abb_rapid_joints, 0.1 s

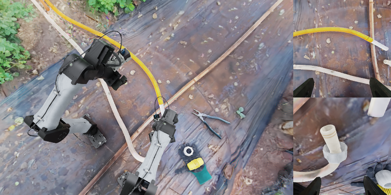R joints 26 100 73 -69 6 -39, 267 -86 85, -4 -15 -99, 91 -41 2, 69. L joints 14 78 99 -84 6 11, 277 246 310, 47 1 -88, 3 -100 0, 91. Camera 179 -75 1002, 18 22 -96, 79 -62 0
T_ROB_R: MoveAbsJ [26.2,100.4,73.2,-68.9,6.4,-39.2], vmax, fine, tool0;
T_ROB_R: g_MoveTo 69.1;
T_ROB_L: MoveAbsJ [13.7,77.9,99.0,-84.0,5.7,10.7], vmax, fine, tool0;
T_ROB_L: g_MoveTo 91.1;

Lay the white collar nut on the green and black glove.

T_ROB_R: MoveAbsJ [26.5,100.9,73.6,-69.8,5.1,-40.4], vmax, fine, tool0;
T_ROB_R: g_MoveTo 70.3;
T_ROB_L: g_MoveTo 92.2;
